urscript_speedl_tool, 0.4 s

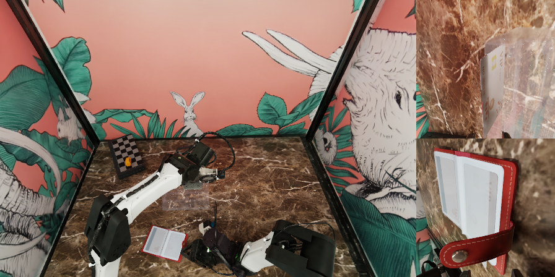R -92 862 246, -81 56 17, 55 83 -11, 31. L -66 739 493, -1 86 51, 1 51 -86, 19. Camera 893, -1 73 69, 100 2 0

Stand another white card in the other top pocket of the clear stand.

speedl(in_tool([0.001, 0.002, 0.004, 0.00, 0.01, -0.01]), a=5) # right
rq_move(172) # right
speedl(in_tool([0.000, 0.003, 0.003, -0.01, 0.00, 0.00]), a=5) # left
rq_move(201) # left
